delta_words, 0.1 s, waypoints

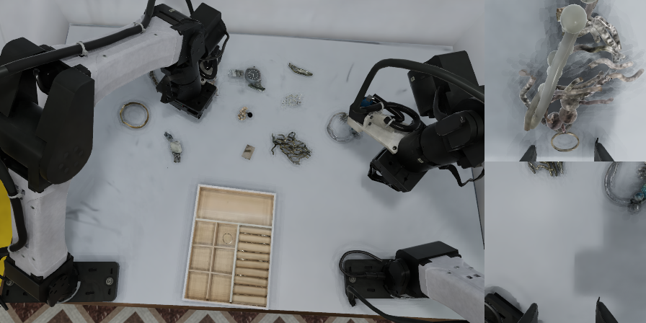R 255 567 185, -12 99 11, 70 1 71, 40. L -92 686 347, -2 100 -2, 87 0 -49, 39. Camera 702, 3 95 32, 100 -3 0

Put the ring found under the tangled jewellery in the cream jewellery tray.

R right 0 tipaway 0 open 1 L left 2 down 8 away 1 ccw 2 close 1
